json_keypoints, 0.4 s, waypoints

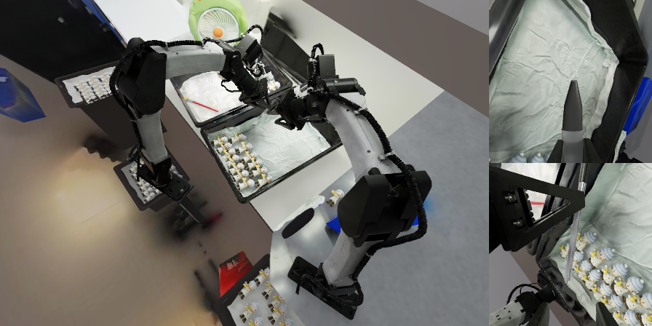R 321 59 202, -2 67 -74, 5 -74 -67, 37. L 390 118 145, 19 -66 -73, 8 -73 68, 15. Camera -84 -90 721, 38 24 -90, 54 -84 0
{"right": {"points": [323.9, -21.6, 290.9, 319.6, 79.8, 220.9, 322.5, 37.5, 182.7]}, "left": {"points": [367.5, 197.2, 232.4, 391.8, 105.6, 156.8, 389.0, 131.0, 133.1]}}

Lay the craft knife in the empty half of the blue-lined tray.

{"right": {"points": [329.7, 5.7, 266.6, 324.8, 109.5, 200.3, 325.9, 69.4, 161.1]}, "left": {"points": [361.6, 194.1, 258.5, 390.2, 105.4, 182.2, 389.4, 119.6, 168.1]}}
